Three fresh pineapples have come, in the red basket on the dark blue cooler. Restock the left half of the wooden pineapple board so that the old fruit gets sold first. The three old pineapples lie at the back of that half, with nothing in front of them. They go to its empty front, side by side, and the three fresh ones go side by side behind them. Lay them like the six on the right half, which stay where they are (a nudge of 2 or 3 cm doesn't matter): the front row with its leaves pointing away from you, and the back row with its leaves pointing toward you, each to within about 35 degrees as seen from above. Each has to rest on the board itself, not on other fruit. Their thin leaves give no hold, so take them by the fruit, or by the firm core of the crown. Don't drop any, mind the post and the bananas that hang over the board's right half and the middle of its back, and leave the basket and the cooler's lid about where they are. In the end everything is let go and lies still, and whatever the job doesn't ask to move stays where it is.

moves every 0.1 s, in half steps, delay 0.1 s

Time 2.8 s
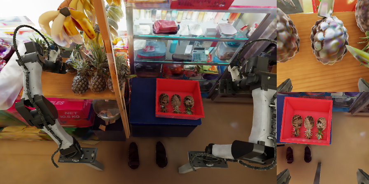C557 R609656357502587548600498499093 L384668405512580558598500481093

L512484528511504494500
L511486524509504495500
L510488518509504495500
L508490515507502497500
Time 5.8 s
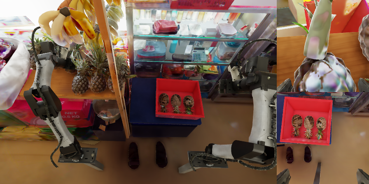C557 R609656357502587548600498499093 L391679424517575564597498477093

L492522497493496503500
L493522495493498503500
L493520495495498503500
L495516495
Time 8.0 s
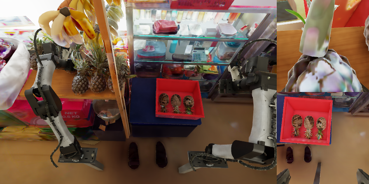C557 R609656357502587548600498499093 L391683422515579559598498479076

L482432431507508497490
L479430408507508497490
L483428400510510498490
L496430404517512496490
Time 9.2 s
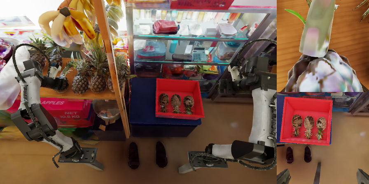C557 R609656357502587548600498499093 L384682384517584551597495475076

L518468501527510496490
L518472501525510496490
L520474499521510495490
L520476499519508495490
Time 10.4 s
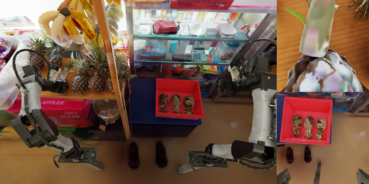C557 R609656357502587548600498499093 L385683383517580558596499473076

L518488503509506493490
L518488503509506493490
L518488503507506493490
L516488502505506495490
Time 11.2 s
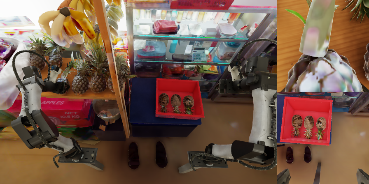C557 R609656357502587548600498499093 L387683382521578559596496471076

L497490504
L495490503
L495490503
L495490503
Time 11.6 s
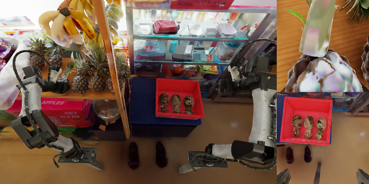C557 R609656357502587548600498499093 L387682382522577559595496470076

L493492503
L493494503
L495496503502500502518
L495496503502500502518
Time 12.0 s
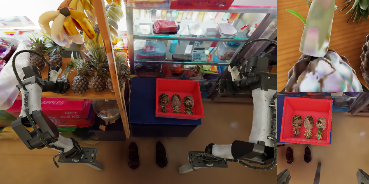C557 R609656357502587548600498499093 L387682382522577560595496470076

L495496503502500502516
L495514495492498501500
L496536489484496498500
L496540487482496497500
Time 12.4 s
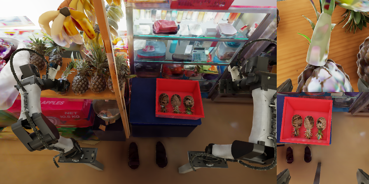C557 R609656357502587548600498499093 L387676384521572566595501469092

L493526481482496497500
L492510474484498498500
L489470462490498499500
L484438455
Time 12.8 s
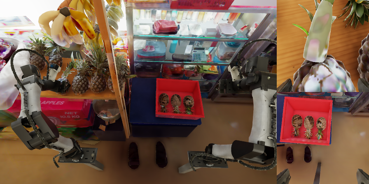C557 R609656357502587548600498499093 L387677382521576562595498470092

L487438454
L499450455
L509474465494504497500
L514488474496504497500
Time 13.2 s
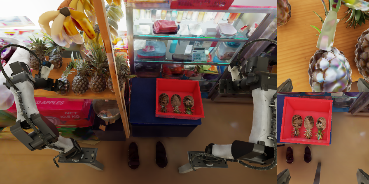C557 R609656357502587548600498499093 L383669378519576562596499472092

L513494482
L510494487
L508494489
L508494489
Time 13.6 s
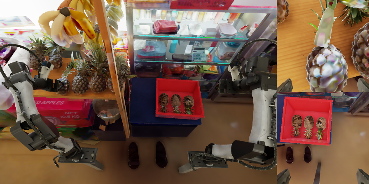C557 R609656357502587548600498499093 L384669377520577561596498471092

L505494491
L503498492
hold
hold
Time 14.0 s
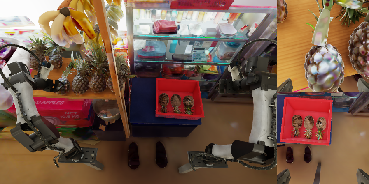C557 R609656357502587548600498499093 L385667376520576561595498470092

L500504500
L500504500
L500504500
L500504500
L500504500
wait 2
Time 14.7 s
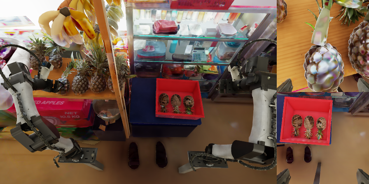C557 R609656357502587548600498499093 L385668376521576561595498470092

hold
L489490504500498498500
L476478509504494499500
L454464521509488497500
L438452535512486498500
L435452541513484496500
L432466549513484494500
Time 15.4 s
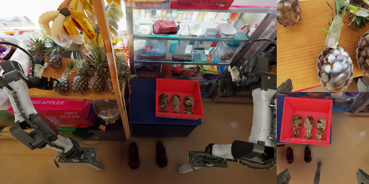C557 R609656357502587548600498499093 L377663378517574565597499476092

L432476552513484494500
L424482559515482494500
L440484552515486496500
L437486553514486498500
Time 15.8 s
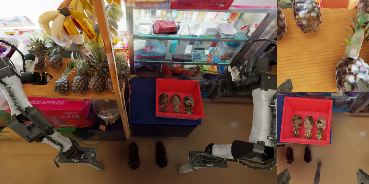C557 R609656357502587548600498499093 L367661384514571569599496484092

L433488557516486498500
L419492567518484501500
L431496556516486500500
L433500559516486500500
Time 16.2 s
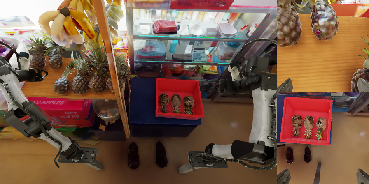C557 R609656357502587548600498499093 L357663391510567573599495491092

L430496562516486500500
L419498571518484503500
L431498558516488502500
L437502555516488502500
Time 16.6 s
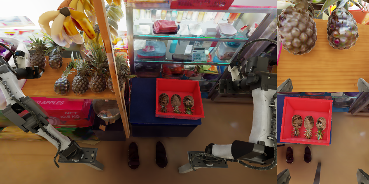C557 R609656357502587548600498499093 L348666399507564577600494497092

L446498553516488502500
L447496555516488502500
L450498551516488502500
L455496546514490502500
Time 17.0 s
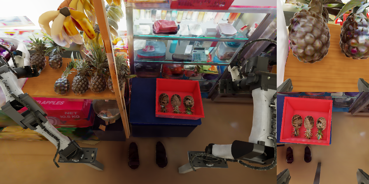C557 R609656357502587548600498499093 L342669404504561579600492501092

L462494539512492504500
L466490535511492506500
L469492532509494505500
L471494532510494503500
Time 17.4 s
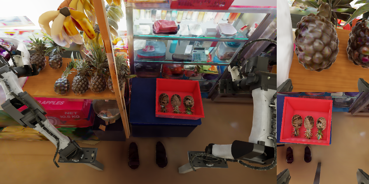C557 R609656357502587548600498499093 L339669407502559581600492503092

L471498532508494503500
L473500532508492503500
L475496529508494503500
L480492525507494505500
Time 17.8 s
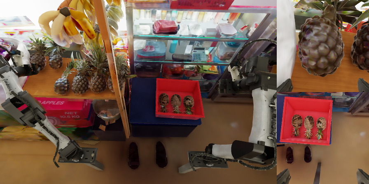C557 R609656357502587548600498499093 L338671409502558581599491504092

L481490521507496507500
L483490520505496507500
L483492518505496505500
L485492518505496505500
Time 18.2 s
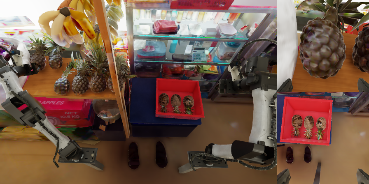C557 R609656357502587548600498499093 L337670410501557582599491505092

L486496514503496505500
L491498509
L495498505
L499498504
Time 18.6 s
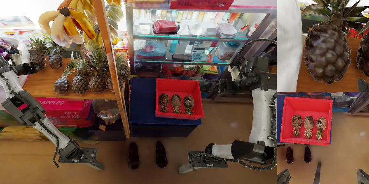C557 R609656357502587548600498499093 L335670411499556583599492507092

hold
hold
hold
hold
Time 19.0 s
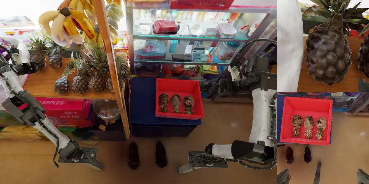C557 R609656357502587548600498499093 L335669412498555583600493507092

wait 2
L503506509498498500500
L505512519496498501500
L508524542495496503500
L506532553493494503500
L503532547493494503500
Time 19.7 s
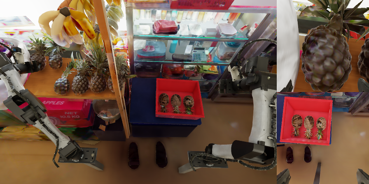C557 R609656357502587548600498499093 L336672418497557582600494507092

L494528538495494503500
L488520527498494502500
L490514525
L493514523
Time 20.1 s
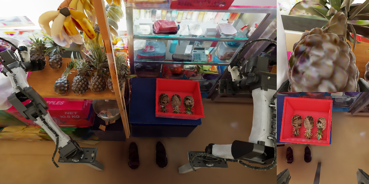C557 R609656357502587548600498499093 L336677423495559581599495509092

L497512522
L497508518
L496506516
L496508514
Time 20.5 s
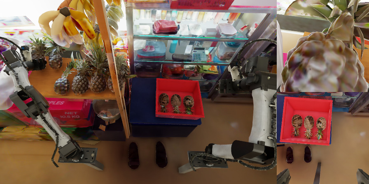C557 R609656357502587548600498499093 L336679427495559580599495509092

L496508514
L496508512
L497504508
L495500503
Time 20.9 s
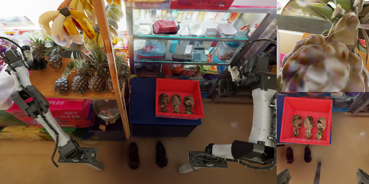C557 R609656357502587548600498499093 L336681428495559580599495509092

L496498501
L498498502
hold
hold
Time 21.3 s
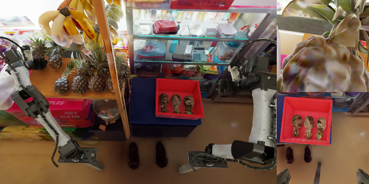C557 R609656357502587548600498499093 L336680429495559581599496510092

hold
hold
L500502500500500502460
L500502500500500502460
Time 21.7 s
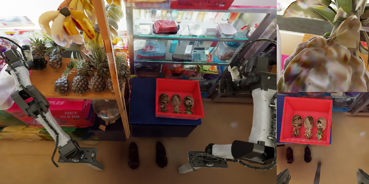C557 R609656357502587548600498499093 L336680429495559581599495510086

L498502500500498502460
L498502498500498502460
L498502498500498502460
L499490496
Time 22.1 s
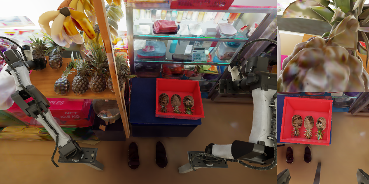C557 R609656357502587548600498499093 L336680429495559581599496510086

L499478494
L495464467498494500490
L490450442498488500490
L492452442498488500490
L490452416498484500490
L483450400500480500490
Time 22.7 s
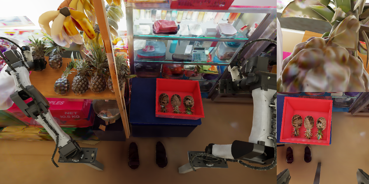C557 R609656357502587548600498499093 L336680426493560579599496512086

L481448386502476500490
L479446410504480503490
L478446414505478505490
L480446414509478507490
